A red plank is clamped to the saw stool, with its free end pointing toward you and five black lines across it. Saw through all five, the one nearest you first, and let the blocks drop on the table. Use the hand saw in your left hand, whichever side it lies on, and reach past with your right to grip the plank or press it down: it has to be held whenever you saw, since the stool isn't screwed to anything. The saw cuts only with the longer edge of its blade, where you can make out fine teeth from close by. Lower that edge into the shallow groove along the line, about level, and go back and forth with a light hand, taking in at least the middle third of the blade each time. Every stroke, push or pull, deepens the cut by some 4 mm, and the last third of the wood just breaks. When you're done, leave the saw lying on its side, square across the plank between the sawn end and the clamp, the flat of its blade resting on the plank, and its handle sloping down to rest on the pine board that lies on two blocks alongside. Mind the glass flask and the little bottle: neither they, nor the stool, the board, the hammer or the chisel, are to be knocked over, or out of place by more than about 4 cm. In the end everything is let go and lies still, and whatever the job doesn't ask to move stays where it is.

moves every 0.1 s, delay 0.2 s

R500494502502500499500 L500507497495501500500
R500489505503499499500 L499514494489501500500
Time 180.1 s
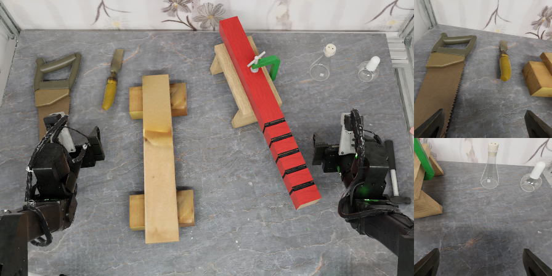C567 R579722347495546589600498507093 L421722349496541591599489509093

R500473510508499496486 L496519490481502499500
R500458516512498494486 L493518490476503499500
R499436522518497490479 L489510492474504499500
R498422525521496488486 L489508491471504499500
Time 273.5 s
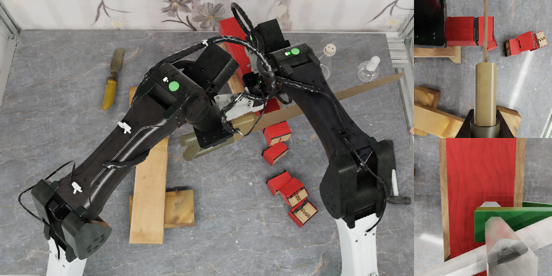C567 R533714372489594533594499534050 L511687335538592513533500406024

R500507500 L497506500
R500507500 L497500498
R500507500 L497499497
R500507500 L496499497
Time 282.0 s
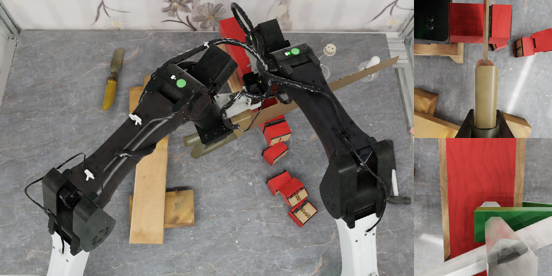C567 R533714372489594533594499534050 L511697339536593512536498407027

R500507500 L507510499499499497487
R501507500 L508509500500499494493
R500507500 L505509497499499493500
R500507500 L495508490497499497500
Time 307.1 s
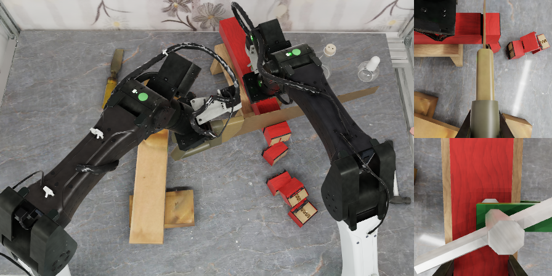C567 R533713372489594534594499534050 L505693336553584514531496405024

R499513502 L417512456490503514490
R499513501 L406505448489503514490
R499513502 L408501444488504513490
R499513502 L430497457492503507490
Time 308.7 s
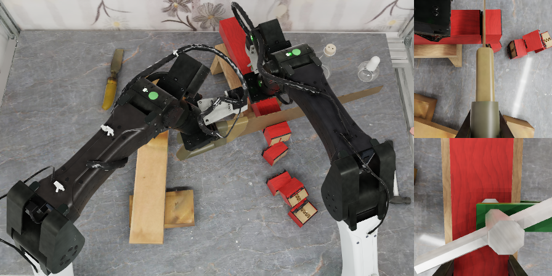C567 R533713372489594534594499534050 L505696336549586513531497405024

R499513502 L408497445489504512490
R499513501 L430495457493502507490
R499513502 L451493470496501501490
R499513502 L498497498501497497490
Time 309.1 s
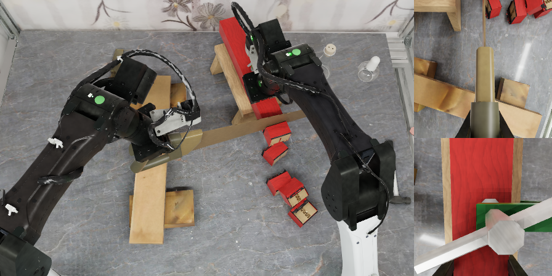C567 R533713372489594534594499534050 L482694329543590509531495405024

R499513501 L537500521505492494490
R499513502 L572509534506492494490
R499513501 L592515544506492495490
R499513502 L581520537503494499490
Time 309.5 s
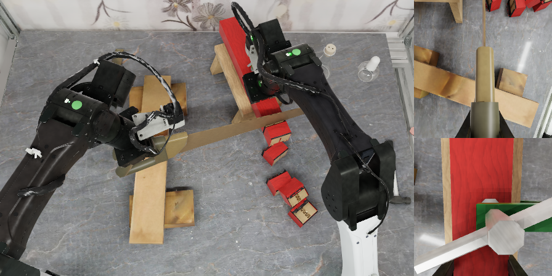C567 R533713372489594534594499534050 L478692327543589511533496406024

R499513502 L562522526500496502490
R499513502 L511516503497498507490
R499513502 L470514483494501512490
R499513502 L436509467492502514490
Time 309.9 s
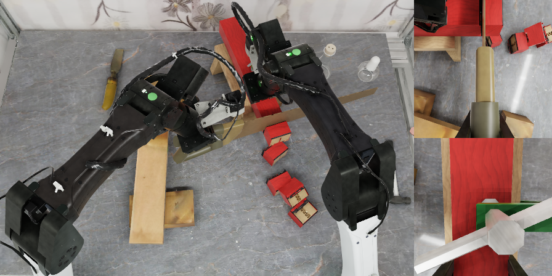C567 R533713372489594534594499534050 L506697336547587513531497405024

R499513501 L415505457490502516490
R499513502 L406498450489503515490
R499513501 L408495447489504513490
R499513501 L429493458493503507490
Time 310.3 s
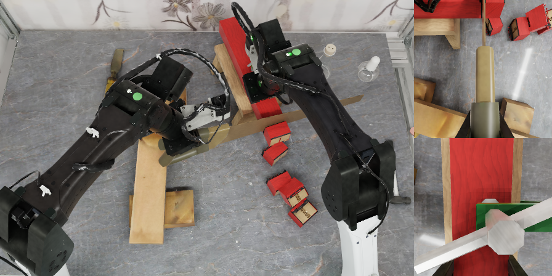C567 R533713372489594534594499534050 L497698334544589510531496405024

R499513502 L450492470497501501490
R499513502 L497496497502497498490
R499513501 L536501520505492495490
R499513502 L572510534505492494490
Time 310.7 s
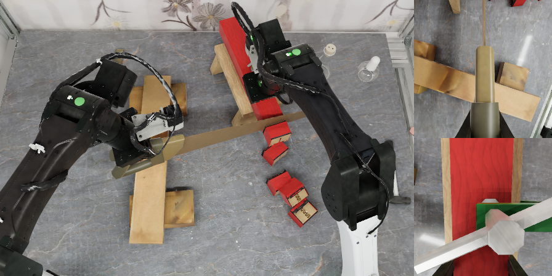C567 R533713372489594534594499534050 L473693325537592508532495406024

R499513501 L591517543505492495490
R499513502 L581522536503494498490
R499513502 L562523525501496502490
R499513502 L527514511500497504490
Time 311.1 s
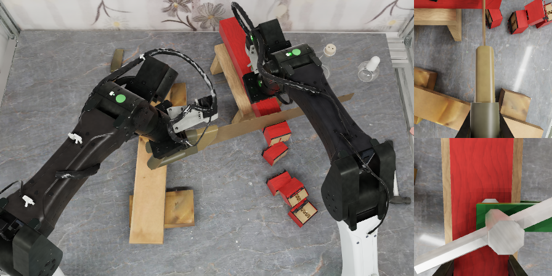C567 R533713372489594534594499534050 L491695331543590511532496405024

R499513501 L503509501499499505490
R499513501 L491494495498498505490
R499513501 L491481495498498504490
R499513502 L490469495499498503490
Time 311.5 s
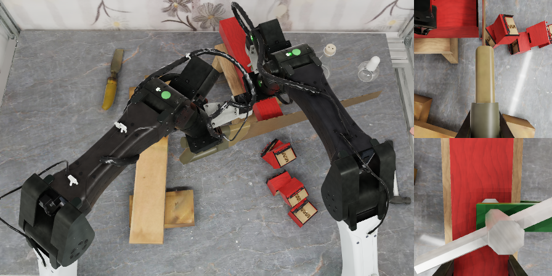C567 R533713372489594534594499534050 L508700336544589511531496405024

R499513501 L489465494499499502490
R499513502 L486472494499499502490
R499513502 L484479496500500501490
R499513501 L483490497500499501490
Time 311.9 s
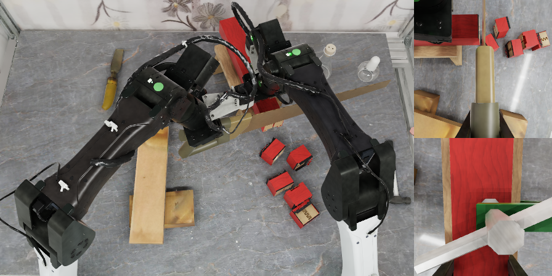C567 R533713372489594534594499534050 L508688336546588512531498405024

R499513502 L483495497500498501490
R499513502 L487495496
R499513502 L490495495
R499513501 L492493494
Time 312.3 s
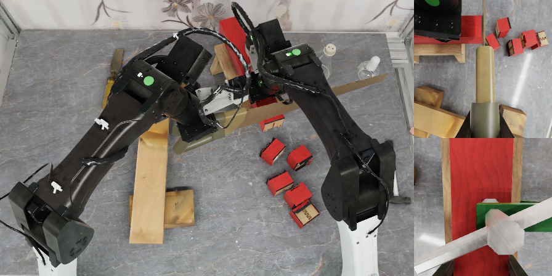C567 R533713372489594534594499534050 L505686337545588513532498405024

R499513501 L492493494
R499513501 L492493494
R499513502 L492493494
R499513502 L493493495
R499513502 L495495497
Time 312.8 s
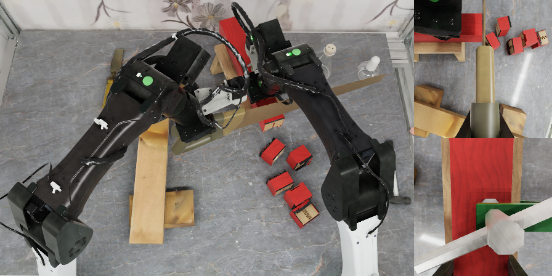C567 R533713372489594534594499534050 L504686336545588513532497405024

R499513501 L497499499
R499513501 L499504500
R499513501 L499505500
R499513502 L500504500
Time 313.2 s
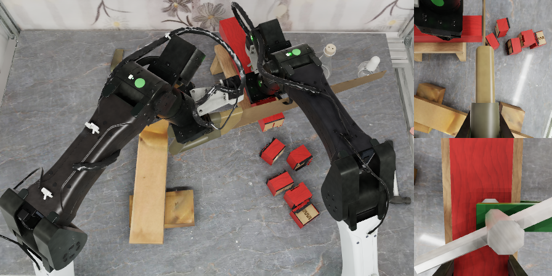C567 R533713372489594534594499534050 L503683335546588514532498405024

R499513502 L500502501
R499513502
R499513501
R499513502
R499513502
R499513502
R499513502
R499513502
R499513501
R499513502
R499513501498500500521
R499513501498500499521
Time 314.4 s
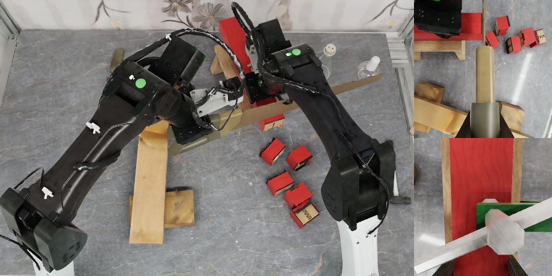C567 R533713372489594534594499534050 L502684335545588514532498405024

R502507495495500498525 L501500505504500499490
R505493486493500498507 L502499508507499498490
R510467477493501497500 L501498512513498498490
R513448472493501497500 L499491515520497496490
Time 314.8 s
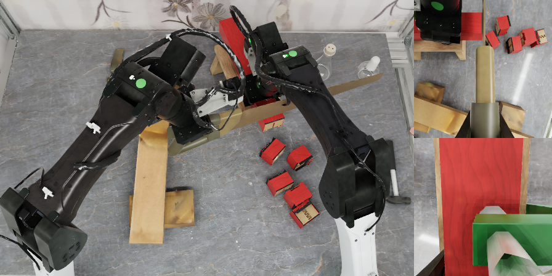C567 R532717372490594532594499534073 L502685336545588514533499405024

R519422481504505500500 L497483515526496495490
R526406489515509503500 L497478516530496494490
R538400486521513504500 L497478514532496494490
R547388484527515505500 L498480513532496494490
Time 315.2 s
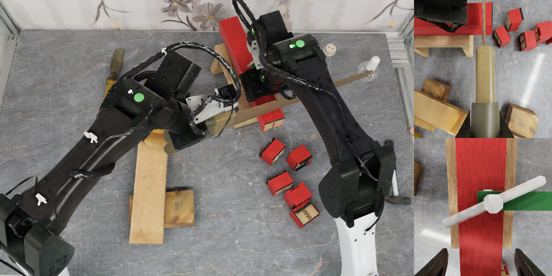C567 R534705369491595531594499533075 L499689337543587525536510407024

R554393476529514506500 L496482513533495495490
R556405471530513506500 L495480516534494494490
R557431461526510505500 L494477518537493495490
R556447456523508504500 L493473520540492495490
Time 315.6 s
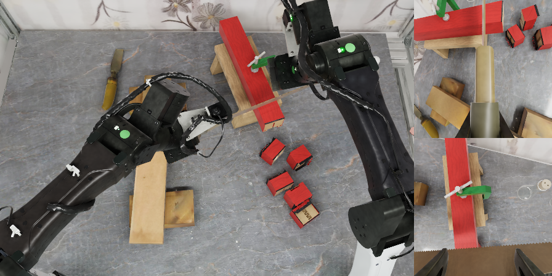C567 R548680364492586550598497521075 L495691335542579545538530412024

R554461451520506504500 L492471523541490495490
R551467450519504503500 L491470526542489496490
R543471454517502503500 L492469530540488497490
R535473460514501502500 L493469531539488498490
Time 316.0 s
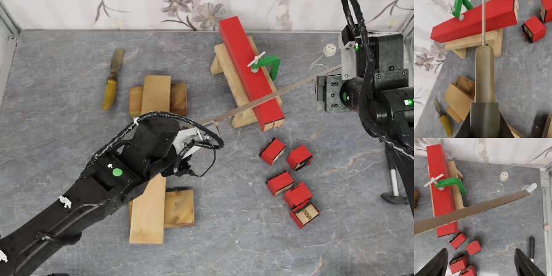C567 R568672348497577563600498508075 L491695335539565565540552425024

R523475472512501501500 L495469530536488497490
R516480479509501500500 L495471529533487497490
R507483486507500500500 L499482523526492499490
R504483490506500500500 L502493517519496502490
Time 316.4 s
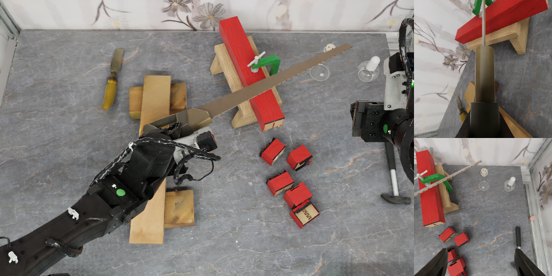C567 R581669337499572570600499501075 L487697340531547583541572444024

R500482493506499500500 L504505507510500504490
R499482493507499500500 L505513501503503505490
R499482493507499500500 L505506500503502502490
R499481493507499500500 L505499502504501499490
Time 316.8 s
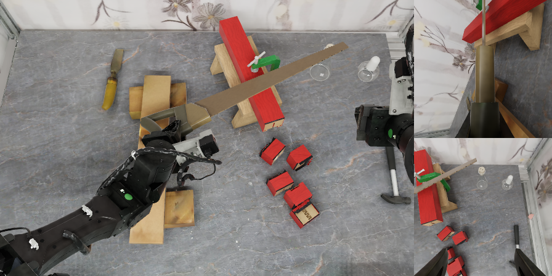C567 R582670335500571570600500500075 L487701342527541587536580451024

R500482495506499499500 L505493503505500497490
R500487497504499499500 L506491504505499497490
R500493500 L505491505505499496490
R500495501 L505490505505499496490
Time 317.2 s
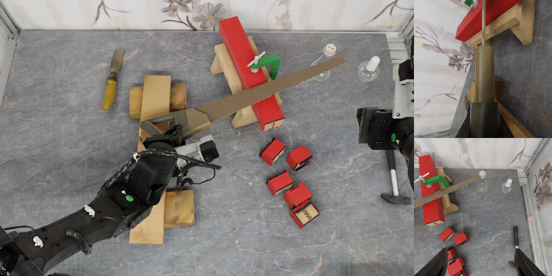C567 R582666333499568573600500501075 L487704341527544586532580449024

R500496501 L504490505505499496490
R500497501 L503490504505499497490
L502491504504499497490
L500494503503498498490
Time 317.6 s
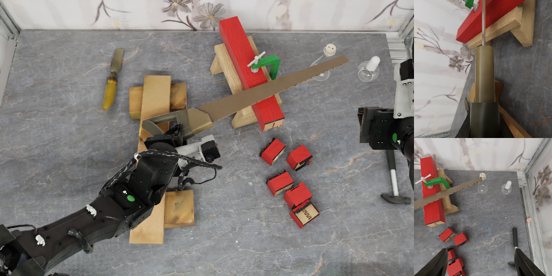C567 R582665333499567574600499502075 L488704342528542586533580450024

L499498502
hold
hold
hold
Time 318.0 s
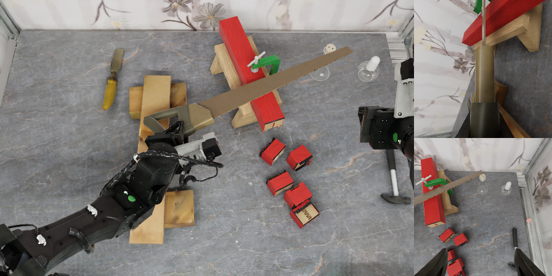C567 R582665334499567574600499502075 L488702343528538588535581454024

hold
hold
L500507499501500501490
L500514499502499501490
L501519499503498502490
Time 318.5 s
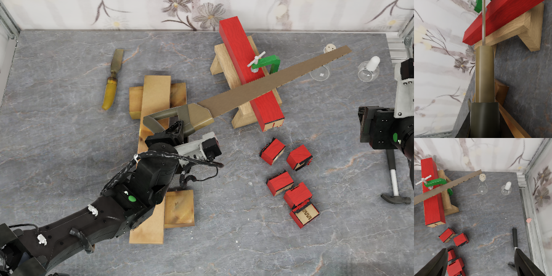C567 R582665334499567574600499502075 L488702343528538588535582454024

L501520500505498502490
L501513501506498502505
L501508502507498501500
L500508500504498502509
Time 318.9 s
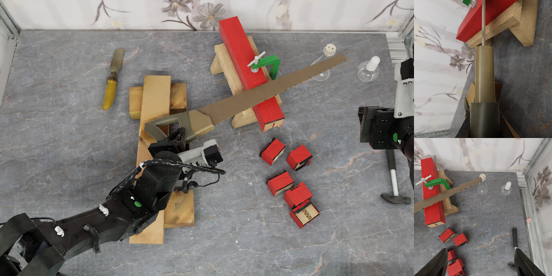C567 R582665334499567574600499502075 L488709342526537589535583456024

L501509499
L501513496499498501514
L502517494497497501507
L502522493494496502517
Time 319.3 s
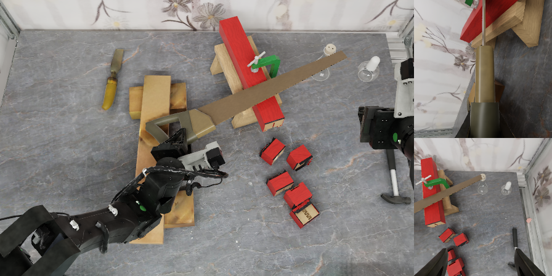C567 R582665334499567574600499502075 L489710342524532592536585461027

L501527493491495504512
L499527495490493505525
L498526497490492506517
L497523498491492506516
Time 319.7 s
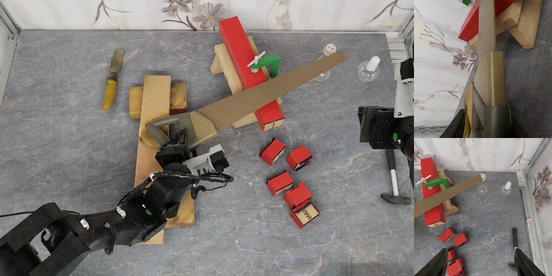C567 R582665334499567574600499502075 L491713340521532592538584462050

L496522498491494506507
L495519498492496506500
L494518497493497506500
L495517497493498507500
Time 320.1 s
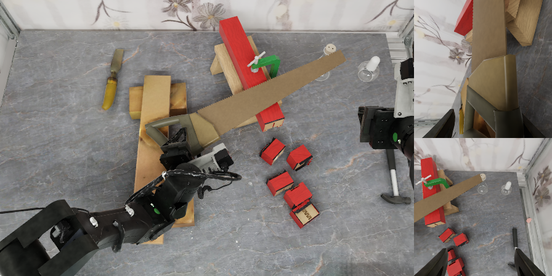C567 R582665334499567574600499502075 L492715341515535592541583461069

L495517497493499507500
L495517497493499507500
L495517497494500507500
L495517497494500507500
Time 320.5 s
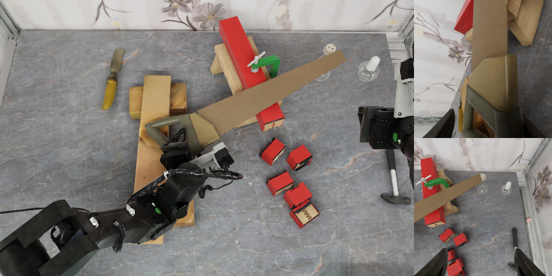C567 R582665334499567574600499502075 L492715341514536592542582461069

L495516496494500507500
L495514496495500506500
L496511497496500505500
L497507498497500503500
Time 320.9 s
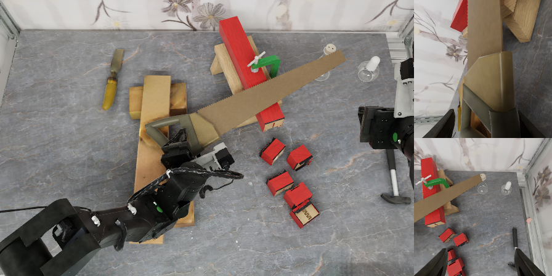C567 R582665334499567574600499502075 L492717341513539591540582460069

L498504499
hold
hold
L501498501
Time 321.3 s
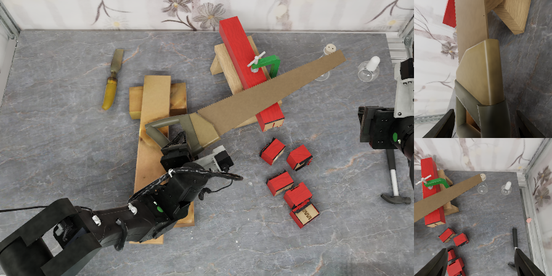C567 R582665334499567574600499502075 L491720340511542590536583457069

L501498501
L501498500
L501498500
L501498500
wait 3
L499498496
L496497491500499500500
L491494479499498501500
L487491468499496503500
L479488453498495506500
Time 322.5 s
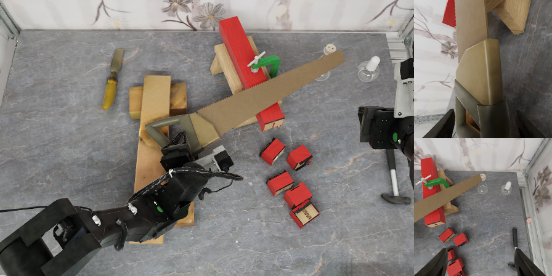C567 R582665334499567574600499502075 L491720340511542590537582457069

L472488444497493509500
L469482442497494510500
L469476445497495511500
L471474456498495509500
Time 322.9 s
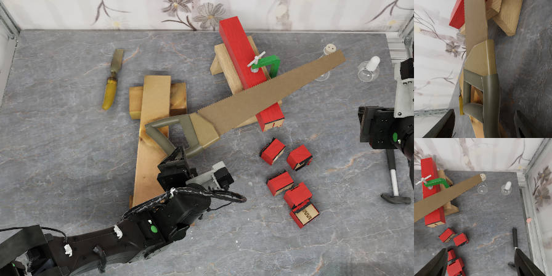C567 R582665334499567574600499502075 L490713328511542590537582457069

L476475465499496508500
L490475479501498503500
L501476488503500499500
L501485495
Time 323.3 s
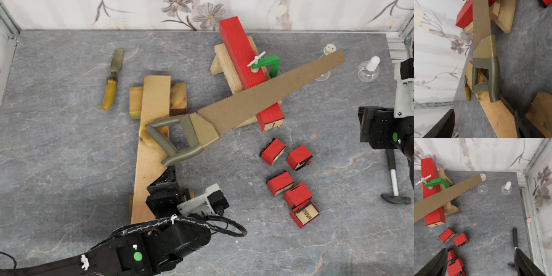C567 R582665334499567574600499502075 L487702312511544589536582455069

L498491498
L495495499
L494495499
L495495499
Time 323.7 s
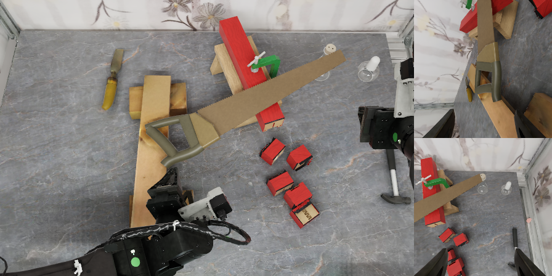C567 R582665334499567574600499502075 L489698310513543589537582456069

L495495499
L496495500
L497496500
L498497500
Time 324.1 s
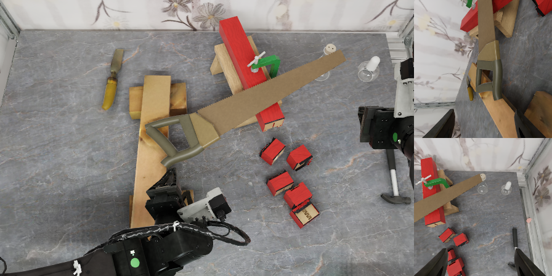C567 R582665334499567574600499502075 L488698309512542590537582457069

hold
hold
hold
hold
